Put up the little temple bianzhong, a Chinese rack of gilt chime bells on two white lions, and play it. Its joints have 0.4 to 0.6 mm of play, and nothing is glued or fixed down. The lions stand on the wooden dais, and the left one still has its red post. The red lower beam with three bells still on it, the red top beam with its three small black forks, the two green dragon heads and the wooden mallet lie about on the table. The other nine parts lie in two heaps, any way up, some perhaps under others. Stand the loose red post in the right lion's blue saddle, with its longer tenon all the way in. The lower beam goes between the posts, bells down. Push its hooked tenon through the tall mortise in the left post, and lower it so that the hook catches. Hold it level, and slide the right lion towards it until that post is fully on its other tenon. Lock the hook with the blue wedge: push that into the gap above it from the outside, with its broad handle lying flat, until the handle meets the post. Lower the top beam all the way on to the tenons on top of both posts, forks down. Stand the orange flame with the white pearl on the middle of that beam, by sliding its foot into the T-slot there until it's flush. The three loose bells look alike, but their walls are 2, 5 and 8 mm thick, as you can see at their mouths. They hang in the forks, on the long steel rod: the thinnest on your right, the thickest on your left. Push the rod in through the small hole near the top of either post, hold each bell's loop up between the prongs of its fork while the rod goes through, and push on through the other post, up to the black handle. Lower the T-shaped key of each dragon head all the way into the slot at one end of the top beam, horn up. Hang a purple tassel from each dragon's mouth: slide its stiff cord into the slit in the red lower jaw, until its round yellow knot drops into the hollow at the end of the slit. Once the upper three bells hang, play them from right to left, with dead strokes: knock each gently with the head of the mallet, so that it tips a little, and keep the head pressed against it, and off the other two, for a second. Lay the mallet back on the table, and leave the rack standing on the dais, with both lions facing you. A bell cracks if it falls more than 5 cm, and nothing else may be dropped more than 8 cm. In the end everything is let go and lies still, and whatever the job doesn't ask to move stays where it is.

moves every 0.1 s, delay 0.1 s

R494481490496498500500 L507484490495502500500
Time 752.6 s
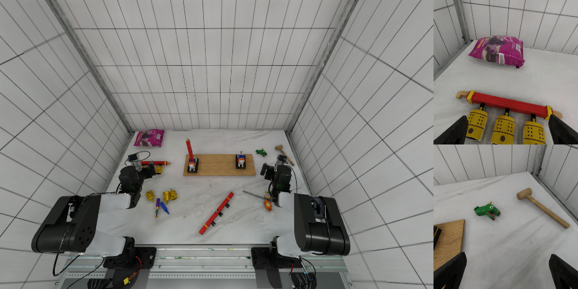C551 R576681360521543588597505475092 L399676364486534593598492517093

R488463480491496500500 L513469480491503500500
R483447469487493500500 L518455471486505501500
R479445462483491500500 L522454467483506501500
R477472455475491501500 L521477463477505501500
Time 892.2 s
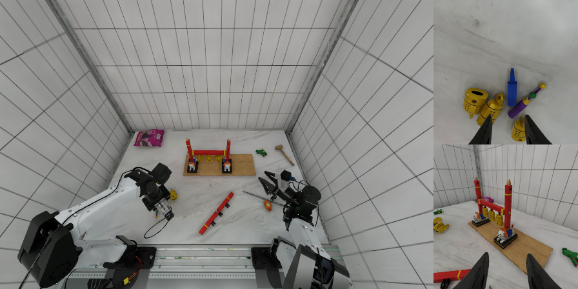C551 R547652332434503575575500566042 L432684310500600502427501432039

hold
hold
hold
hold
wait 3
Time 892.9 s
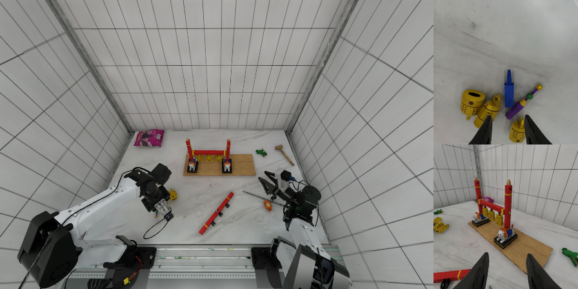C551 R547652332434503575575500566042 L432684310500600501427501431039

hold
hold
hold
L500513501
L500523501
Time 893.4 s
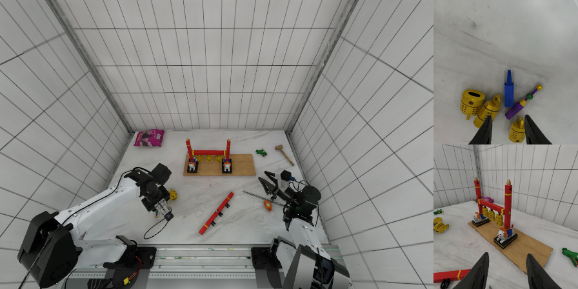C551 R547652332434503575575500566042 L432684310500600502427501431039

L499524500500500499500
L501523503
L503520506
L502517505
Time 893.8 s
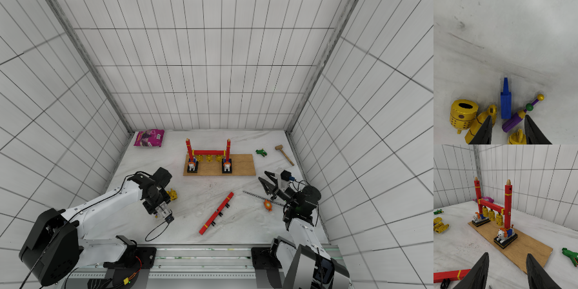C551 R547652332434503575575500566042 L431692309500600501428500431039

L502516504
L502514504
L502514503
L501511502
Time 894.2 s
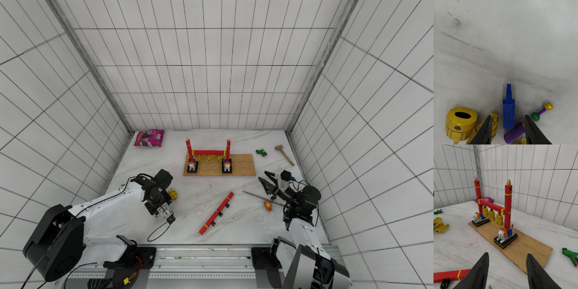C551 R547652332434503575575500566042 L432695309500600502428501431039

L501510502
L501511502
L500513501
L500512500
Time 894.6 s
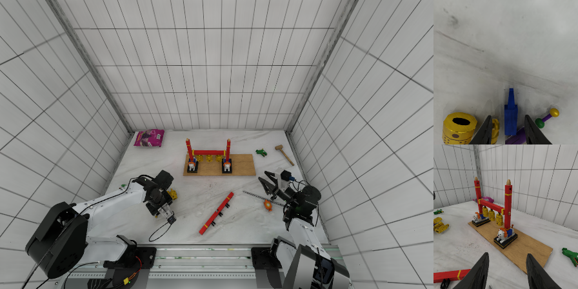C551 R547652332434503575575500566042 L432698309500600502428502431039

L500508500
L500505501
L500504500
L500504500
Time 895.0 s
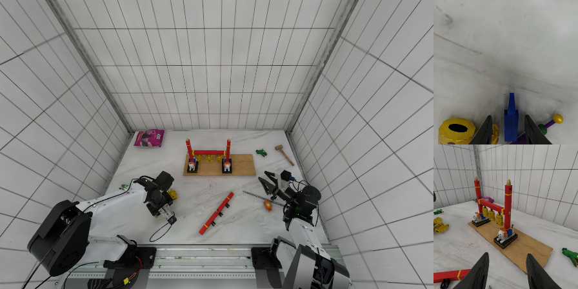C551 R547652332434503575575500566042 L432698310501600502428502431039

L500504499
L499503499
L499502499
hold
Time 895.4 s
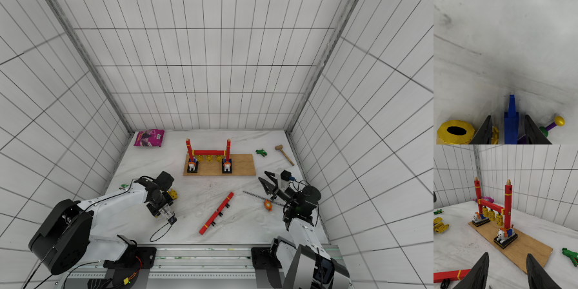C551 R547652332434503575575500566042 L432699310501600502428502431039

hold
hold
L500501500499501501468
L500501500499501501468
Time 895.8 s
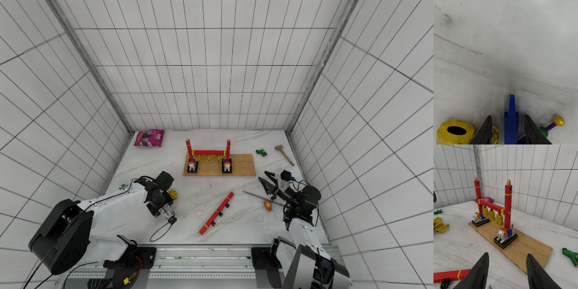C551 R547652332434503575575500566042 L432699309501600501428501431019

L500501501500501500484
L501500502500501500493
L501500501500501500493
L501501501500501500493
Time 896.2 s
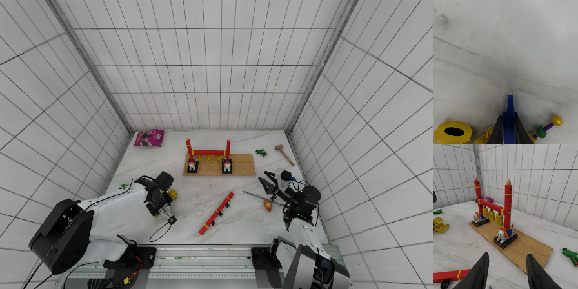C551 R547652332434503575575500566042 L432699309501600501428501431015

L501491501
L501483501
L500469501
L500458500
L499464498
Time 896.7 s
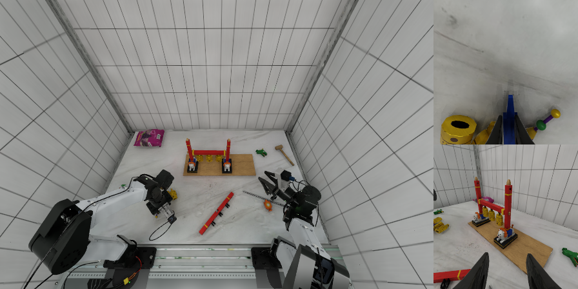C551 R547652332434503575575500566042 L433692311501600502428502431015

L497476495
L495489492
L496493493
L498493496
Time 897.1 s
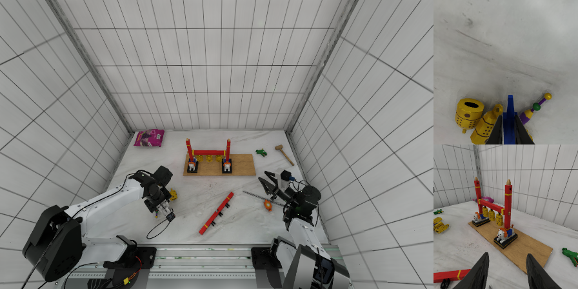C551 R547652332434503575575500566042 L432690310501600501427501431015

L499493498
L499493499
L500493501
L501496501
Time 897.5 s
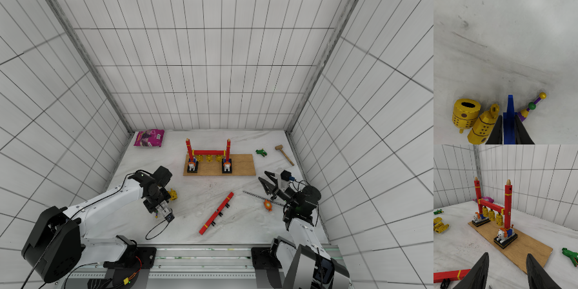C551 R547652332434503575575500566042 L432688309500600500427500431015

hold
hold
hold
R493501513494502505500
R486501525488505510500
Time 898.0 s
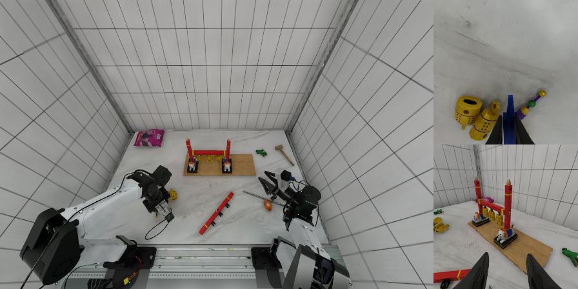C551 R547653332434503575575501566042 L432688309500600500427501431015

R479502535482507514494
R480503540480511516494
R481507540477515517493
R480511539476517517500
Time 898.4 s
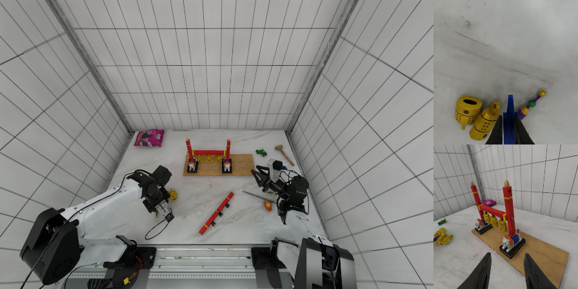C551 R537652342435507575575521563035 L432688309500600500427501431015

R488509528481515513500
R489509524484514511500 L495494488501498500490
R487510522485514511500 L490488475501497499490
R479510522484513511500 L484483463500496499490
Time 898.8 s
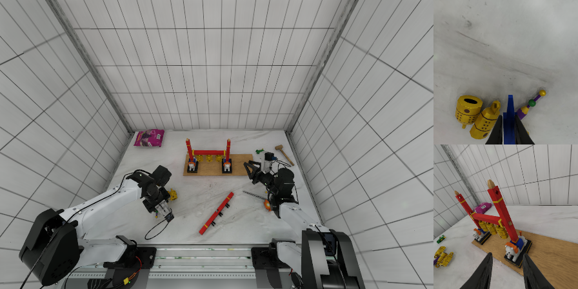C551 R529655351442514580577541549034 L431685308503600505428505430015

R475510520484513511493 L480486453497495500490
R475509519485515511493 L479490450494494500490
R474511518485515511495 L479493448493493500490
R471513514485516511495 L486486458493489499490
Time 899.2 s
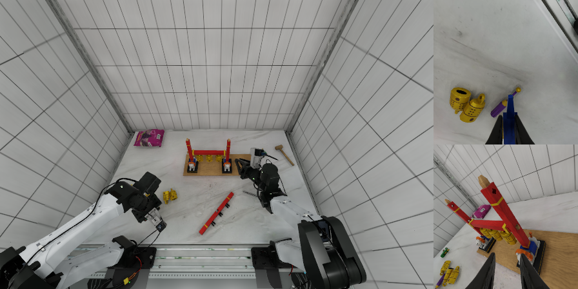C551 R518657356447520582576555536026 L426679296506600507432509427015

R469512511486517512495 L494478468493486497490
R468511508487517511500 L500473478493484496490
R469510505489518511500 L508467491495483495490
R470510501490518511500 L513465499496483494490
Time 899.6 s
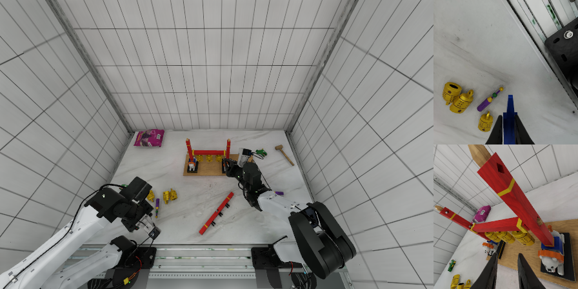C551 R504660357453525585572566520023 L426669291511599506443511419015

R469510498491519511500 L516465504495483494490
R481508499493516508500 L512477503495487495490
R482506496495516508500 L514479506495487495490
R480506491495515508500 L516478508495487495490
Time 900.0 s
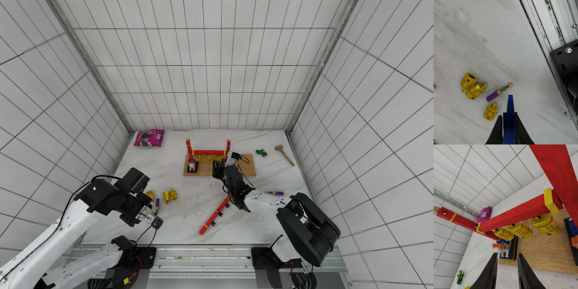C551 R495662355460527588569572509023 L430661294515599505453512412015

R472507486495516509500 L520470515496486494490
R478507489496512507500 L517478511497489495490
R483506487497513507500 L517481512497489495490
R484506483498514508500 L519481512496488495490
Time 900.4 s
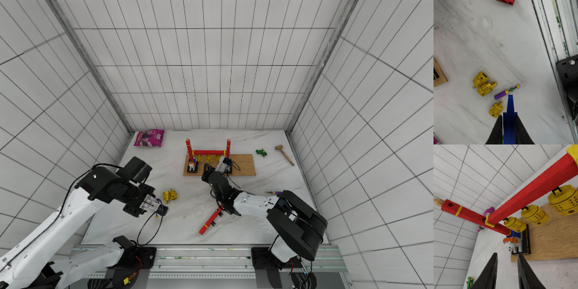C551 R484663351465527590563578501023 L435653299519598506464513408015

R477506477498515508500 L524474519496486493490
R481506481499511506500 L520481515497489494490
R487505481500512507500 L520484515496489494490
R489505478501513507500 L522484517495488494490
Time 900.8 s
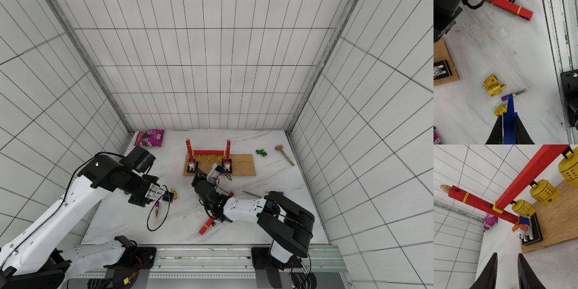C551 R475664343471525592556583495023 L442645305524597506476512404015

R483504471501514508500 L528480523495486493490
R485502476501510507500 L523486518496489494490
R490501476502511507500 L525490518495488494490
R494503473503512507500 L527492521494487494490
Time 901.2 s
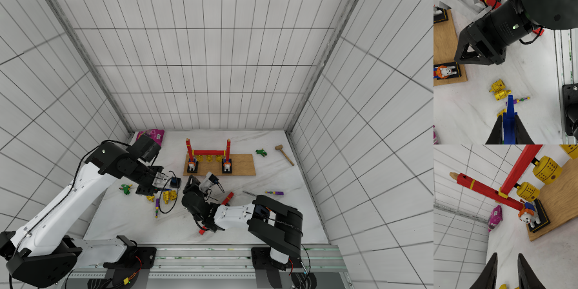C551 R468664335474522594549587493023 L447640310528596506486510402015

R490505466503513508500 L533491528494486492490
R491504471502509506500 L527495522495489494490
R495501472503510507500 L526504521495489494490
R498501470504511507500 L528511522495489494490
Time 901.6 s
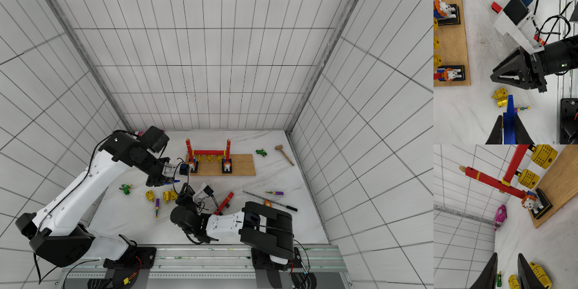C551 R462664325478518596540591493023 L455638317531595503497504400015

R496504463505511507500 L533516528494488494490
R497505468504508504500 L528513525496491495490
R504504484503507502500 L524520521497492496490
R509502497502507500500 L520527517497493496490
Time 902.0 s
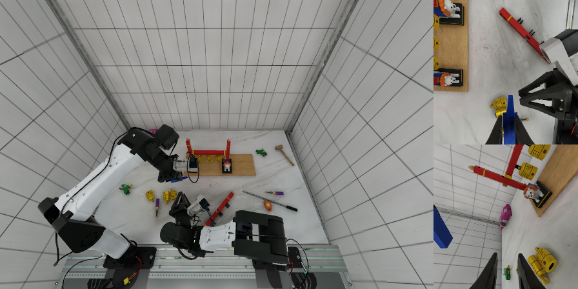C551 R458664315481513597533594494023 L461644323533594500507498400015

R509503501501506499500 L519534515496494497490
R506503501501504498500 L516532512496496498490
R506505500501503497500 L514530511497496498490
R504505500501502496500 L512526509498497498490
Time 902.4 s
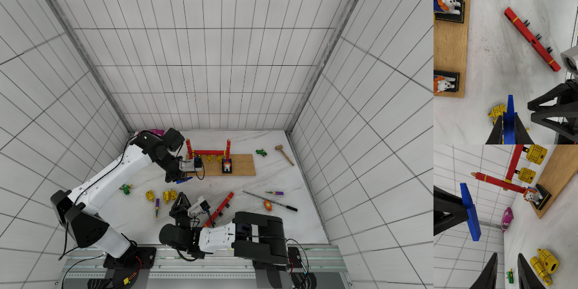C551 R460664315485512598531595494023 L464653326534594498512493401015

R503505500500501497500 L511525507498497498490
R502504500 L511523506498498499490
R501502499 L510521506
L509519505498499499490
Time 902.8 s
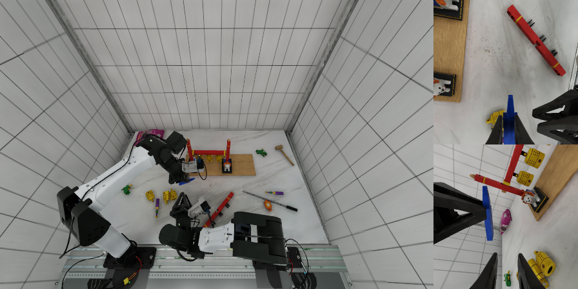C551 R460664315486512598533594494023 L465657326534594497513492401015

L508518504
L507518503498498499490
L506518503498498499490
L506517503
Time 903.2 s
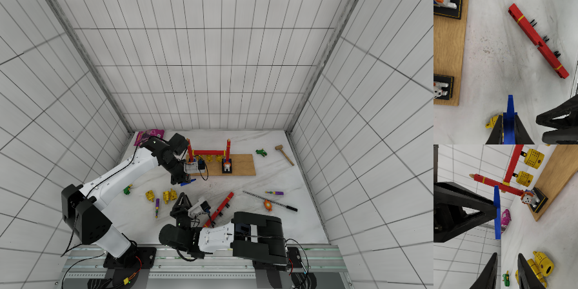C551 R460665315486512598534594493023 L466660327534594496515491401015

L506514503
L506512503
L505510502
L505509501
